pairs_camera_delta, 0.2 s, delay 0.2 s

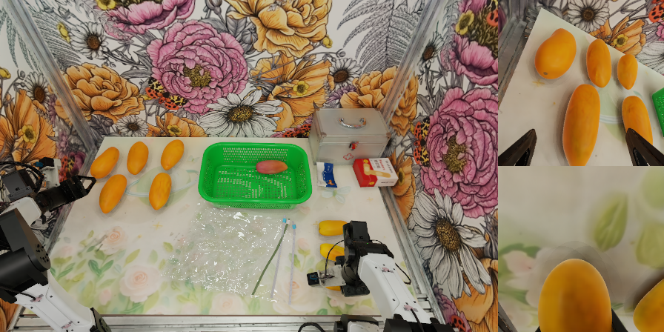R 279 333 841, 10 57 81, -7 -81 58, 40. L -532 62 939, 26 -27 93, 88 -34 -34, 89. Camera 878, 1 -65 -76

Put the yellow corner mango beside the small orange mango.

R: position x=+0 y=-6 z=+2 rotation rx=+2.2 ry=-0.4 rz=-0.2 grip=-40 | L: position x=+0 y=+0 z=+0
